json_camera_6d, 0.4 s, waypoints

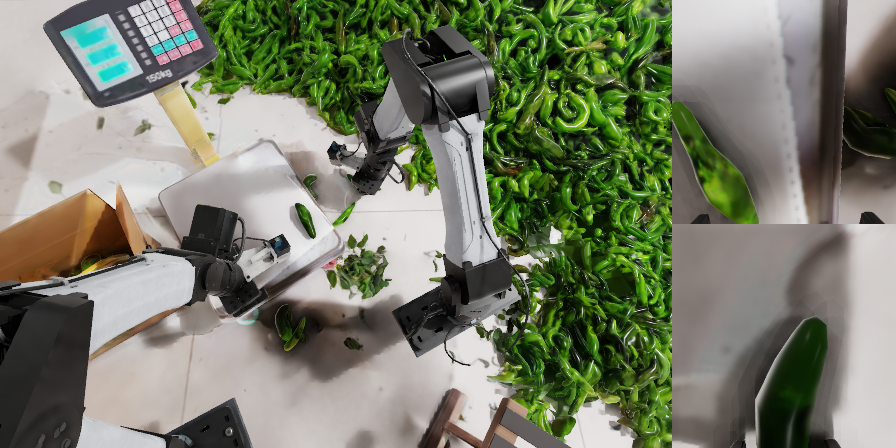R 75 -96 919, -12 33 94, 50 -80 35, 35. L -163 112 701, 18 21 96, 54 79 -28, 68. Camera 830, -1 -38 -93
{"right": {"position": [0.075, -0.096, 0.919], "rotation": [-0.860, -0.507, 0.065, 0.496, -0.796, 0.348], "gripper": 0.035}, "left": {"position": [-0.163, 0.112, 0.701], "rotation": [0.820, -0.571, -0.033, 0.541, 0.794, -0.277], "gripper": 0.068}}

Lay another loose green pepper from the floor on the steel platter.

{"right": {"position": [0.065, -0.099, 0.931], "rotation": [-0.861, -0.507, 0.038, 0.489, -0.805, 0.337], "gripper": 0.020}, "left": {"position": [-0.149, 0.123, 0.693], "rotation": [0.977, -0.205, -0.059, 0.184, 0.949, -0.257], "gripper": 0.069}}
